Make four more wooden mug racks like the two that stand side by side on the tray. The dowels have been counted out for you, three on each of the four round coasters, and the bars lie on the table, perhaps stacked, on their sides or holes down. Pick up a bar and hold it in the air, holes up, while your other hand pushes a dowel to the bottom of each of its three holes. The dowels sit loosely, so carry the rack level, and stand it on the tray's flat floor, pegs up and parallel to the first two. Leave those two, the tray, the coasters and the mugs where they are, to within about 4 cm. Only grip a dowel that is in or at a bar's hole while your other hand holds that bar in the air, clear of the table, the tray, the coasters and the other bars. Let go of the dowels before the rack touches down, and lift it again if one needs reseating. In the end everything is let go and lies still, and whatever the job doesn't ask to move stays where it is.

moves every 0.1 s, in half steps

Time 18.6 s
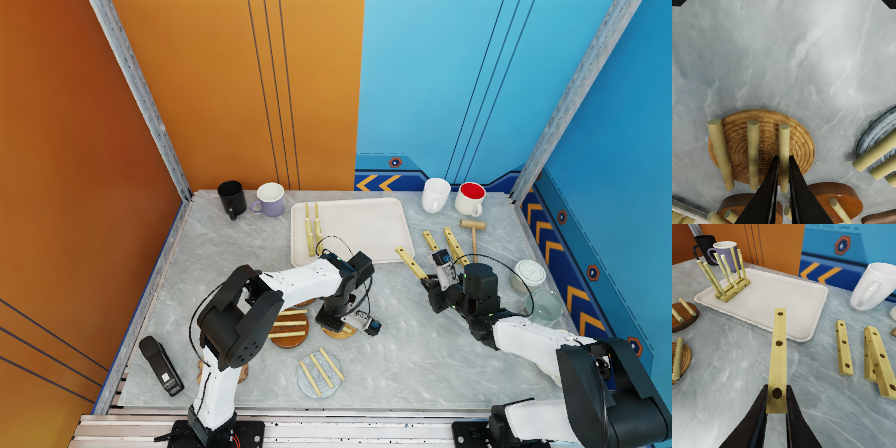C550 R563693369458552574587500549018 L503712345499600500456499410011

L499500498498500501489
L499500498498500501494
L499500498498500501494
L499500498498500501494
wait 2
L502474504496492487494
L507446510494484474494
L517430521491478460494
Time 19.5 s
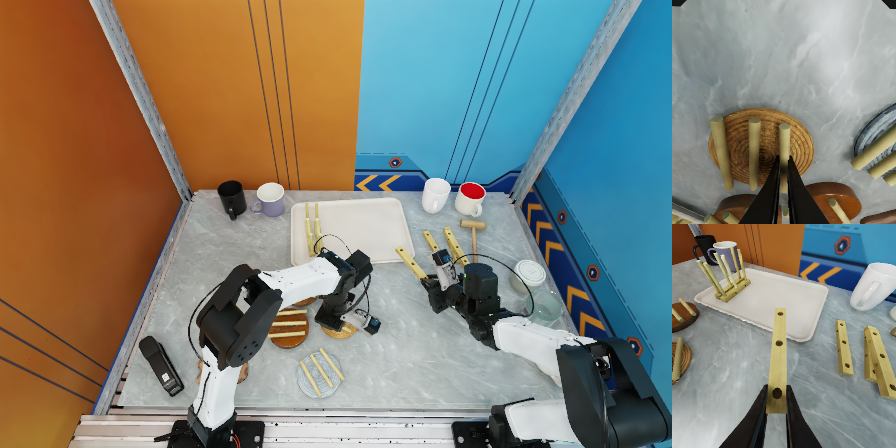C550 R563693369458552574587500549018 L503712345502600496459498409008

L525416532491472451494
L539412547495470445494
L547416553495472442494
L549420554495472442494
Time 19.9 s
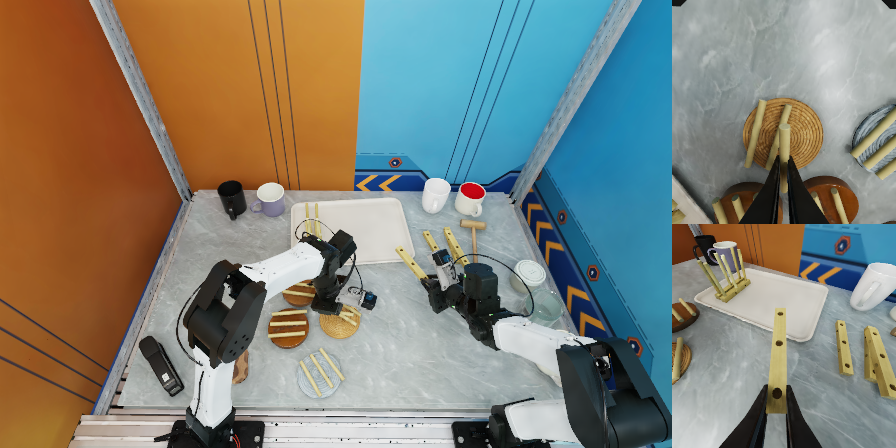C550 R563693369458552574587500549018 L505704351523597492473498404008

L551422557497472441494
L554420563499470440494
L555418564500470437494
L556416566500470437494
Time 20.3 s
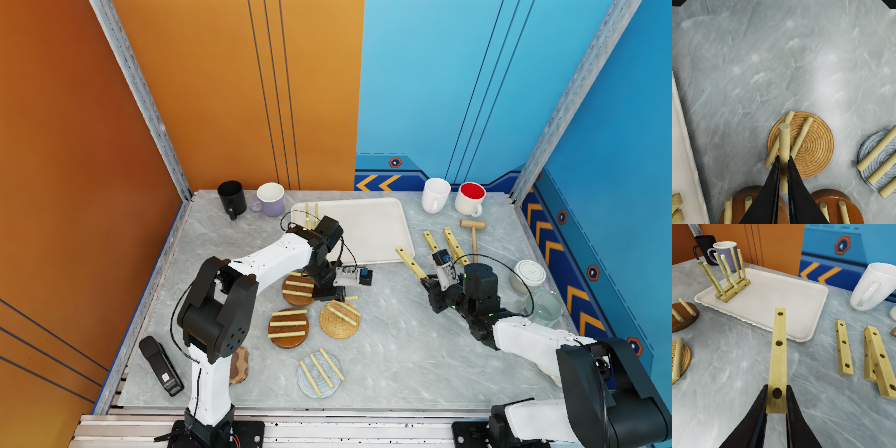C550 R563693369458552574587500549018 L509699358545589492488497401008

L555414569502472436494
L554412572502472436494
L552412572503472438494
L552412572503470438494
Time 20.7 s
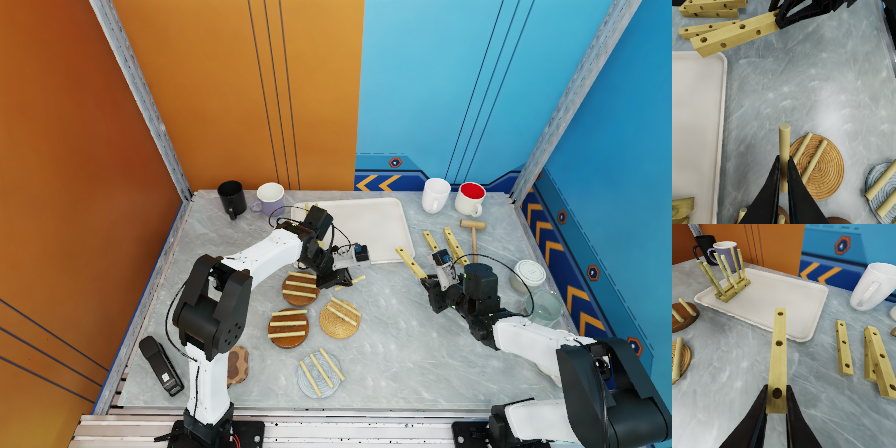C550 R563693369458552574587500549018 L514692367565576498503495400008

L549414572501470439494
L546418569500472437494
L540418567498472438494
L539418570501472439494
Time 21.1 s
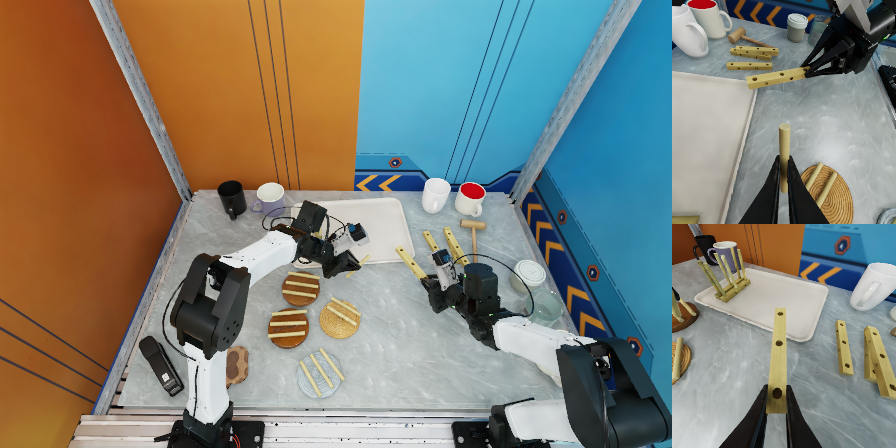C550 R563693369458552574587500549018 L519685375581559507517488402008

L539416570501472439494
L539418570501472439494
L537420569501472439494
L537426564504472440494
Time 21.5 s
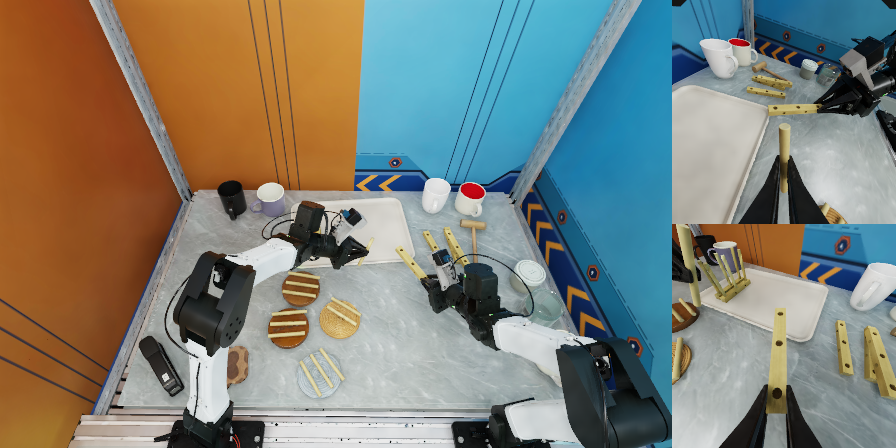C550 R563693369458552574587500549018 L524680384590540518528477407008

L537428560505470439494
L540436549507470438494
L544442543508468440494
L547444532512470443494
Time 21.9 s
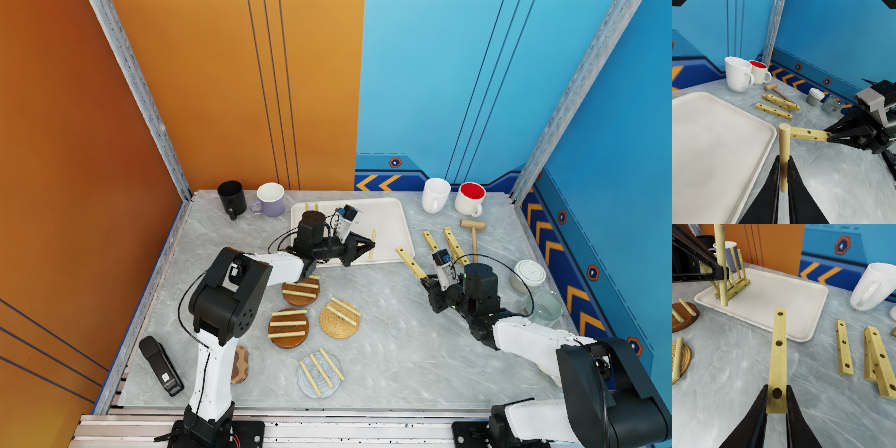C550 R563693369458552574587500549018 L530682390593521530536464414008

L542440526513474446494
L525434523516478456494
L515434521516482465494
L512436519517484471494
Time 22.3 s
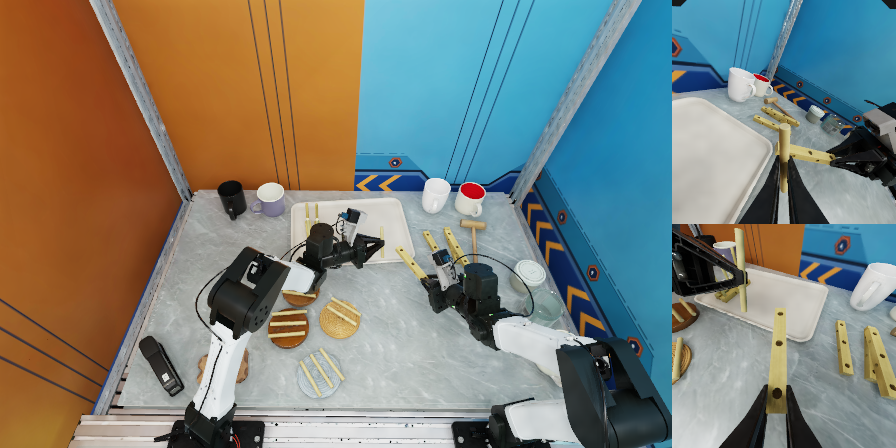C550 R563693369458552574587500549018 L535682392592509538538457418008

L513444513517488476494
L513450509517490480494
L514448511518494482494
L515444513519494484494
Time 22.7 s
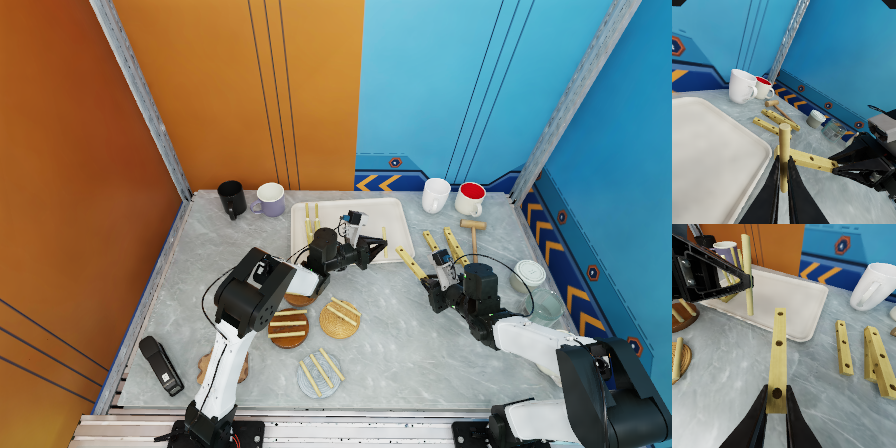C550 R563693369458552574587500549018 L537683393591506541539455419008

L515442513520496486494
L516444510520496486494
L511446508518496487494
L506448508518496487494
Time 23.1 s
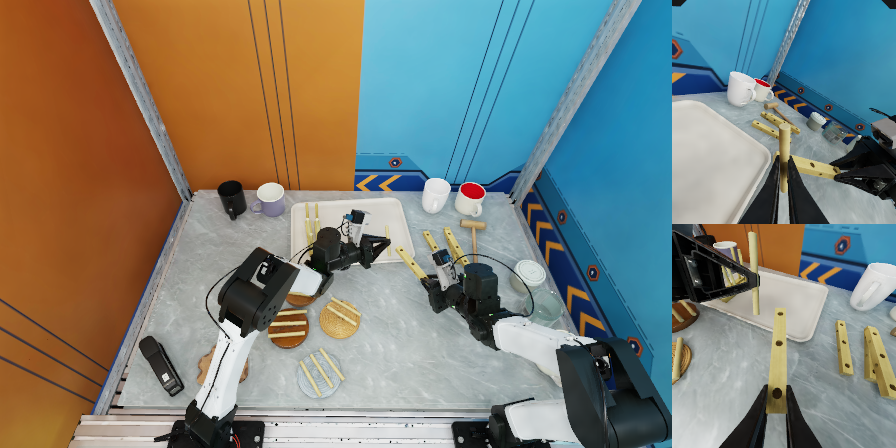C550 R563693369458552574587500549018 L539682393591505541539456419008

L501448506518496487494
L501448506519496488494
L501446506519496488494
L501446506519496488494
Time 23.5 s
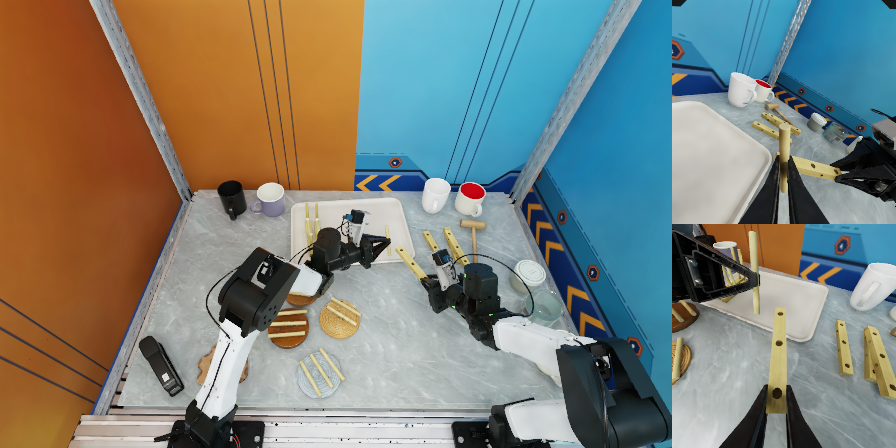C550 R563693369458552574587500549018 L539682394591504542539456419008

L502450504517498489494
L501456502515498490494
L502466499510500493494
L500478500506500495494
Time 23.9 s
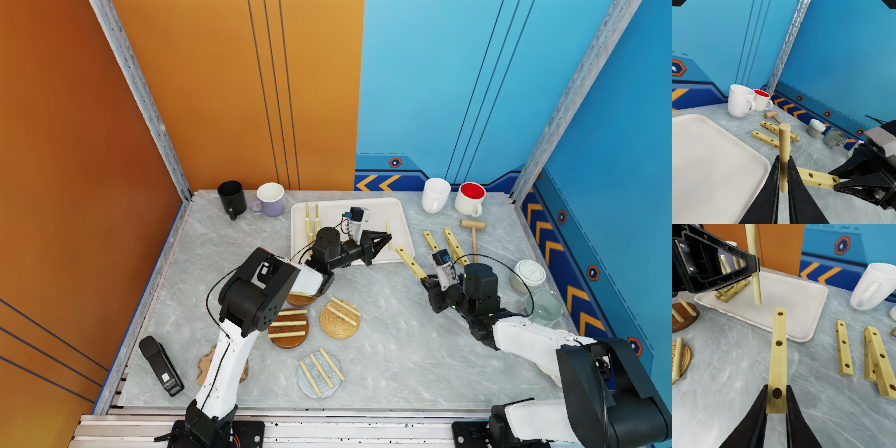C550 R563693369458552574587500549018 L540678394590498543538459417008

L500484500
L500490500
L500494500
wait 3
L513502500
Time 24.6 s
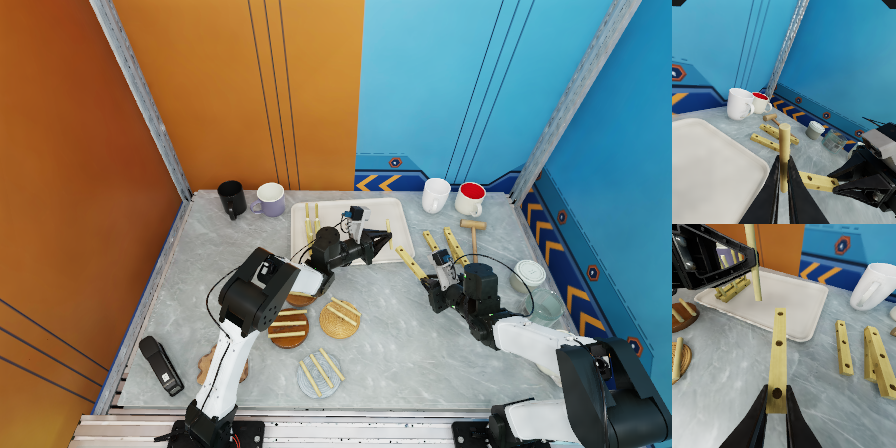C550 R563693369458552574587500549018 L540676394590496543538460416008

L527506500499500503494
L538510501
L543526501494500505494
L532546506493498508494
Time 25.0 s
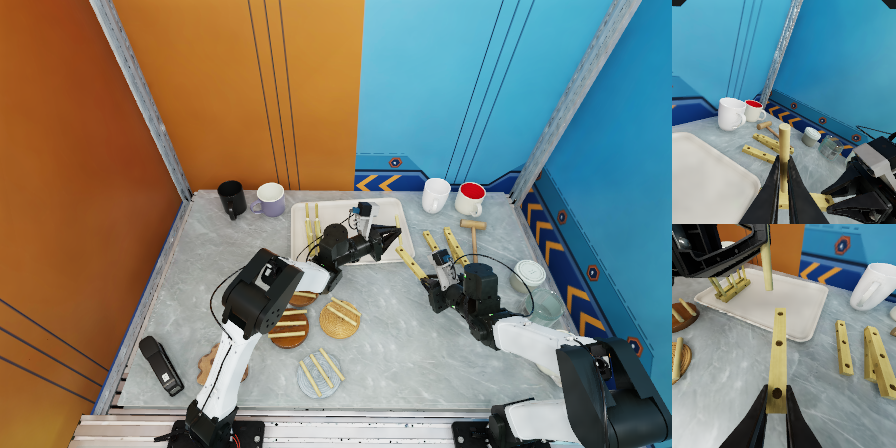C550 R563693369458552574587500549018 L546670394591492541536462414008

L521562512489498510494
L509576513487496511494
L504576512489498510494
L501574506491498509494
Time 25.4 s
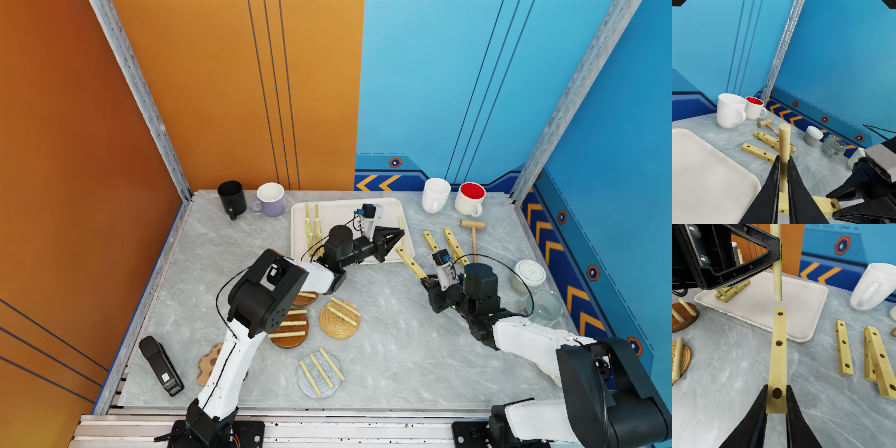C550 R563693369458552574587500549018 L548675395591494542537461416008

L500572504493498508494
L500566504495498507494
L499560503496500504494
L499550503
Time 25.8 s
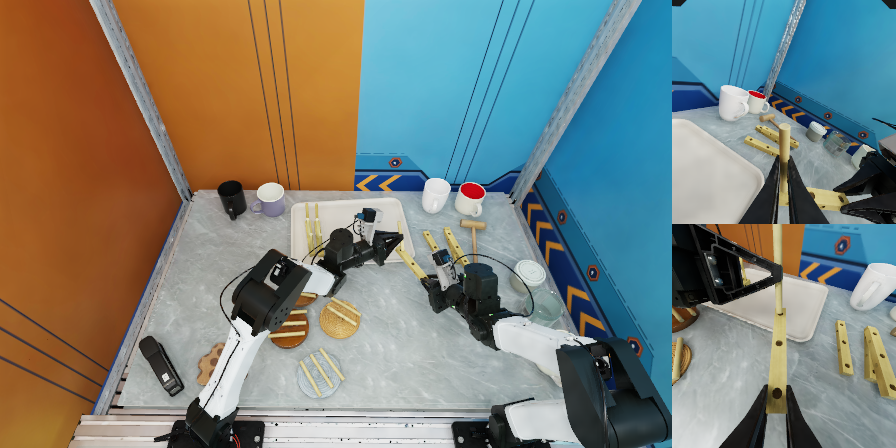C550 R563693369458552574587500549018 L548680395590496543538460417008

L499540503
L500534504
L498530505
L496532506
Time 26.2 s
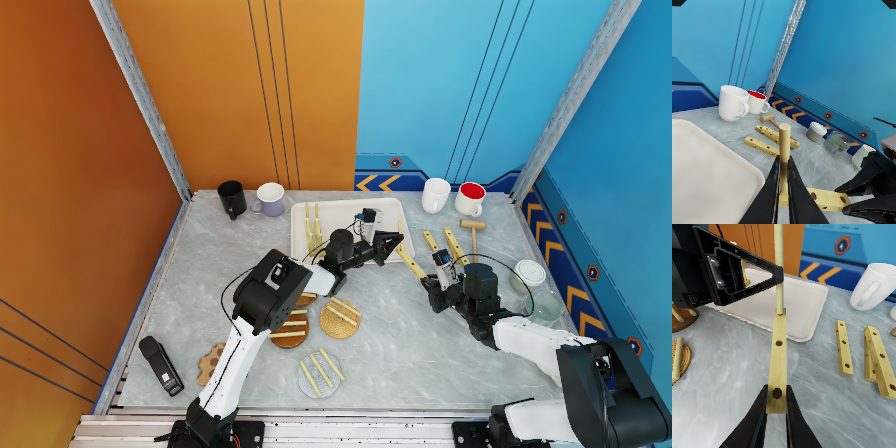C550 R563693369458552574587500549018 L548679395590496543538460416008

L495536507
L495536507
L496536509
L494538510496500504494
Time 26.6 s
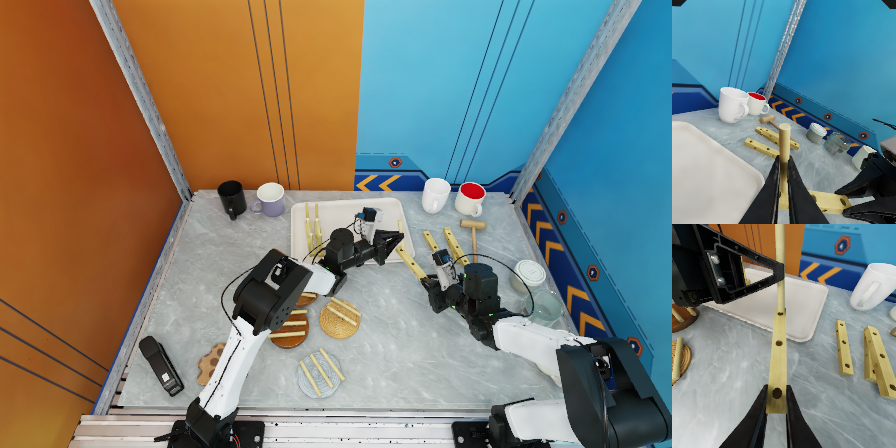C550 R563693369458552574587500549018 L548679396590495542537460416008

L490540512496500506494
L488544513495500507494
L487544513495500507494
L489544510497500508494
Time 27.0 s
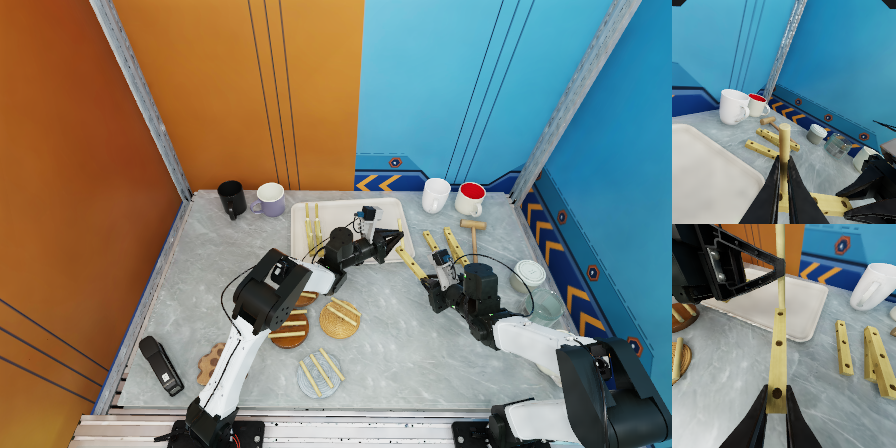C550 R563693369458552574587500549018 L548678397590494543537461416008

L492546506501500511494
L497544499511500517494
L502544495520500521494
L505542488524500526494
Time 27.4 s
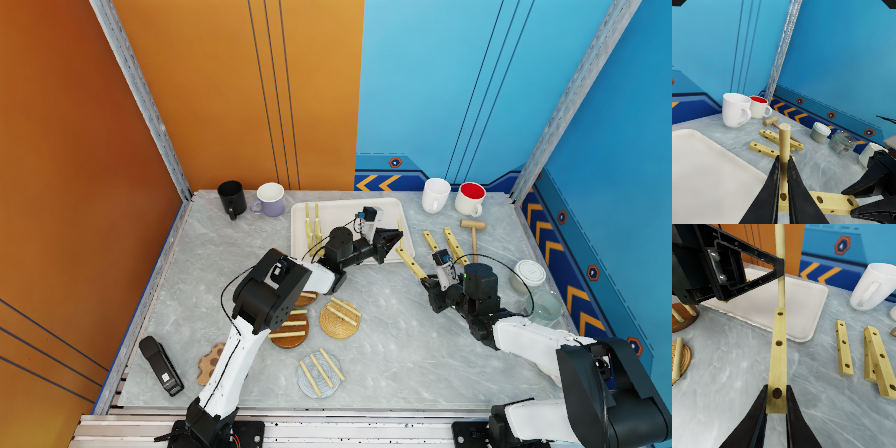C550 R563693369458552574587500549018 L548678397590495543539467414008

L506542486527500527494
L504540489518500522494
L505536484520500521494
L505534484521500523494
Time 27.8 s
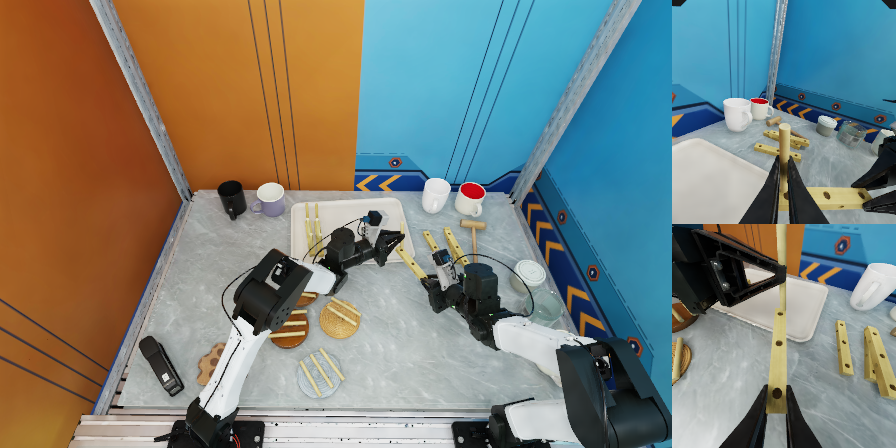C550 R563693369458552574587500549018 L549679396591496542541483410008

L504530482523498524494
L504524482523498524494
L500520487516498519494
L497522490508498516494
